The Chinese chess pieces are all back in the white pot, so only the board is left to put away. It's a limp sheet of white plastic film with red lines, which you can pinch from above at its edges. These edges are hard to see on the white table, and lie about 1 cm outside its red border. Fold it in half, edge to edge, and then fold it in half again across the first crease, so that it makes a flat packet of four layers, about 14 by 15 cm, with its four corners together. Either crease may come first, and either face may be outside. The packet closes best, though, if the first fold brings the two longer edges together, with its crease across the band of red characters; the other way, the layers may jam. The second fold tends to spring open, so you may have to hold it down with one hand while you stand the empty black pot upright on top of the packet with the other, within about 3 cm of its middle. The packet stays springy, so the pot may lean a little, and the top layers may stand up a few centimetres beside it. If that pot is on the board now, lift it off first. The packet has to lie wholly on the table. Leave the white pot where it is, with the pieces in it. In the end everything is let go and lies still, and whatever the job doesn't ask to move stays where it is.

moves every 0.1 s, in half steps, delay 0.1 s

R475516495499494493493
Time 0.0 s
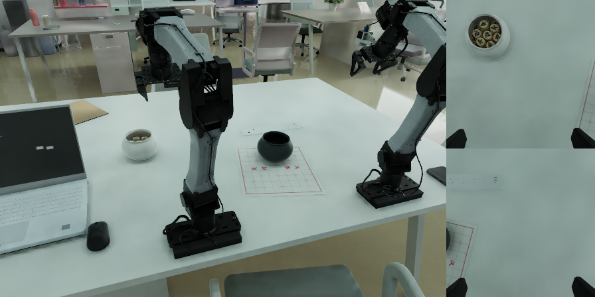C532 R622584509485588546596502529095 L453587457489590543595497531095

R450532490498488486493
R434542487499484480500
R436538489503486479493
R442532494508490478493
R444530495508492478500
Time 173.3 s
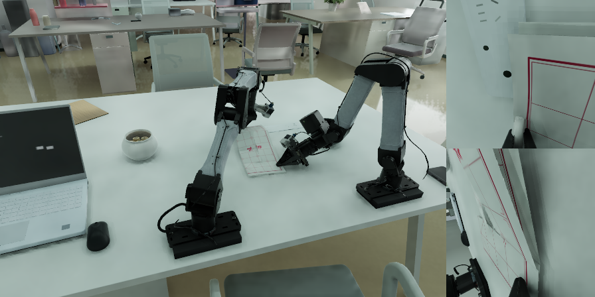C532 R547659473417555489555583506000 L519648528492597524518525405008

R503504500 L517428455
R504504499 L515426453498498494493
R504504499 L516434466500498494493
R503504500 L515440472502498493493
R503504500 L514450470
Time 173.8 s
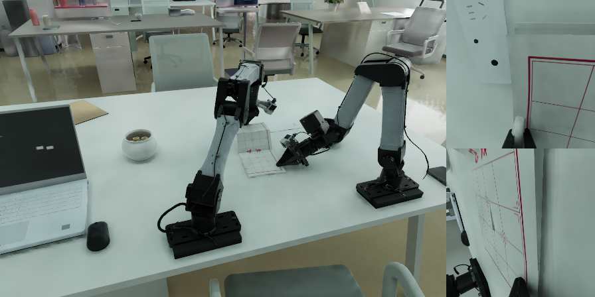C532 R547659473417555489555583506000 L520642523492597523518524405008

R503504500 L514450470
R504504502 L517446473503498495493
R504504502 L515446474503500495493
R504504502 L514450473
R503504500 L512452474
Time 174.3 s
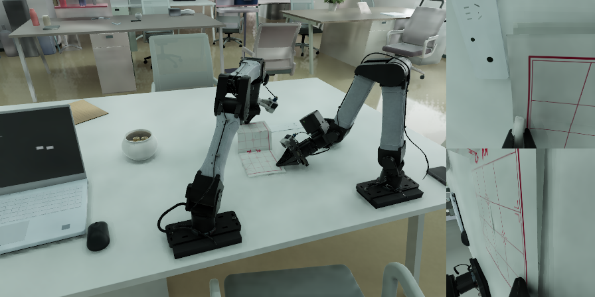C532 R547659473417555489555583506000 L521639520492597522519523404008

R503504500 L512456477
R503504500 L512460480
R503504500 L510462484
R503504500 L510464484
R504504502 L508464485
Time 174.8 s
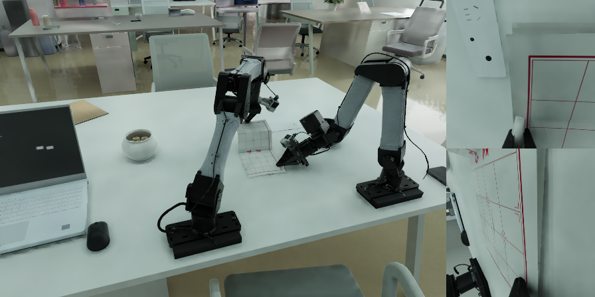C532 R547659473417555489555583506000 L522637519492597522518523404008

R504504502 L508464485
R504504502 L508468488
R503504500 L508478491
R503504500 L506494495
R503504500 L503506497
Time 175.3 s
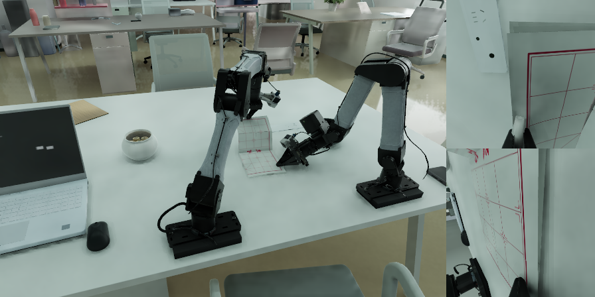C532 R547659473418555489555583506000 L522632517493597523519524405008

R504504502 L500508500
R504504502 L501508502
R504504502 L500506503
R503504500 L501504504
R503504500 L500504503
R503504500 L500504503
R504504502 L500504503
R504504502 L500504503
R504504502 L500504503
R503504500 L500504503
R503504500 L501504502
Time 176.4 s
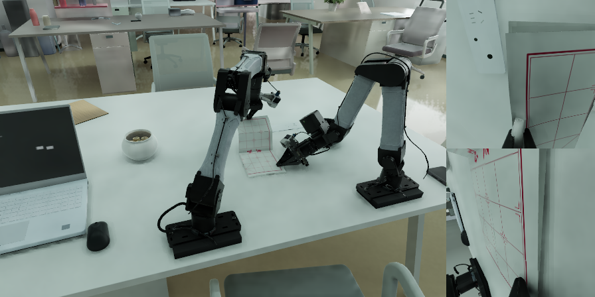C532 R548659473418555489555583506000 L523632516494597523519523405008

R503504500
R504504502
R504504502
R504504502
R503504500
R503504500 L503480482
R503504500 L506458464
R504504502 L511444438
R504504502 L514426420
R504504502 L515422412503498497493
R503504500 L515432412503498497493
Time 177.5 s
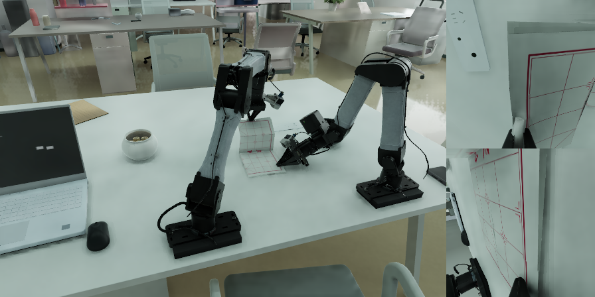C532 R548659473418555489555583506000 L525629508493598519518520404008

R503504500 L513458413500496497493
R504504502 L512482412
R503504503 L515496412
R503504503 L514500415506496498493
R503504503 L515504427514496498493
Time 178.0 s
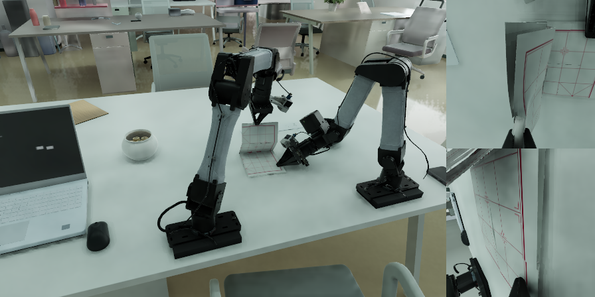C532 R548659473418555489555583506000 L528626489493598516518517403008

R503504503 L510504444520496499493
R503504503 L507504462523494499493
R503504503 L504496486520494499493
R503504503 L502496493520494499493
R503504503 L502496496521496500493
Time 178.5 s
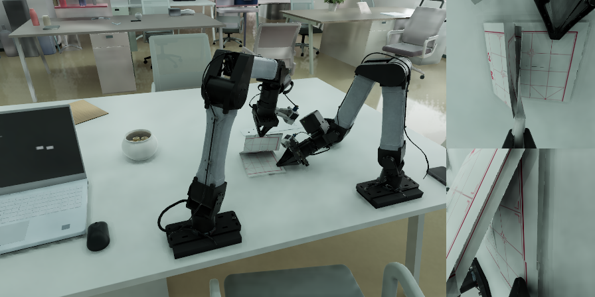C532 R548659473418555488555583506000 L531630476493598521518522404008

R503504503 L501498489520498502493
R503504503 L501494492518498500493
R503504503 L500492497518496500493
R503504503 L500492497518496500493
R503504503 L502492496518498500493
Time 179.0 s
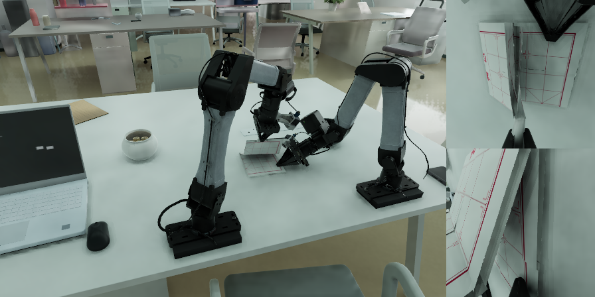C532 R548659473418555488555583506000 L531633473492596526518527405008

R503504503 L500492494517498499493
R503504503 L500488500514498498493
R503504503 L498484504512496498493
R503504503 L498482507512498498493
R503504503 L498482507510498499493
